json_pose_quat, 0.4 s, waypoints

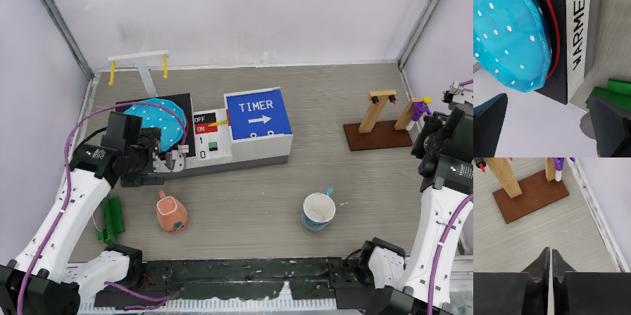R 242 -415 262, 79 -33 -52, -38 -93 1, 0. L 262 280 191, 55 -9 -83, -83 -2 -55, 86. Camera -193 7 938, 51 2 -86, -1 -100 -3
{"right": {"position": [0.242, -0.415, 0.262], "rotation": [0.099, 0.856, -0.165, 0.480], "gripper": 0.000}, "left": {"position": [0.262, 0.280, 0.191], "rotation": [0.172, -0.672, 0.680, -0.236], "gripper": 0.086}}

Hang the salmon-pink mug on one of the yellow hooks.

{"right": {"position": [0.244, -0.414, 0.261], "rotation": [0.097, 0.858, -0.163, 0.478]}, "left": {"position": [0.240, 0.272, 0.179], "rotation": [0.161, -0.854, 0.448, -0.209], "gripper": 0.088}}
